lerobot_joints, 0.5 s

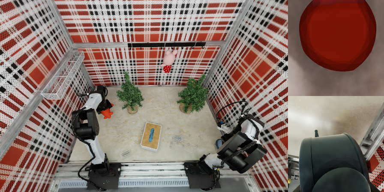R joints -51 82 61 -72 7 -68, 123 -487 112, -12 -4 -99, 30 -95 0, 62. L joints 6 110 87 -56 -6 -30, 400 367 94, 17 13 -98, 60 -80 0, 64. Camera -121 55 879, 65 0 -76, -1 -100 0
{"right_j1.pos": -50.7, "right_j2.pos": 81.7, "right_j3.pos": 60.6, "right_j4.pos": -72.2, "right_j5.pos": 7.1, "right_j6.pos": -67.7, "right_grip.pos": 71, "left_j1.pos": 6.3, "left_j2.pos": 110.5, "left_j3.pos": 87.4, "left_j4.pos": -56.5, "left_j5.pos": -6.5, "left_j6.pos": -30.1, "left_grip.pos": 74}

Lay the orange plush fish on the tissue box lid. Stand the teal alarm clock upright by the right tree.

{"right_j1.pos": -41.5, "right_j2.pos": 85.6, "right_j3.pos": 67.2, "right_j4.pos": -77.1, "right_j5.pos": 4.9, "right_j6.pos": -41.4, "right_grip.pos": 66, "left_j1.pos": 0.7, "left_j2.pos": 79.0, "left_j3.pos": 55.4, "left_j4.pos": -52.5, "left_j5.pos": -2.4, "left_j6.pos": -17.8, "left_grip.pos": 68}
